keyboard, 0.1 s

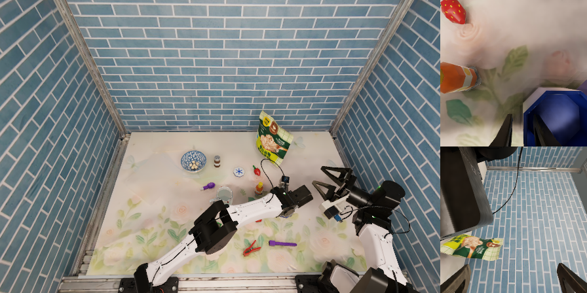R 340 642 396, -79 1 62, -3 -100 -2, 91. L 245 880 414, 10 86 50, 96 4 -26, 25. Camera 916, 1 77 63, 100 -1 0

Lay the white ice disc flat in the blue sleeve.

R> r19 w1 L> a3 r31 s2 k1 j1 z2
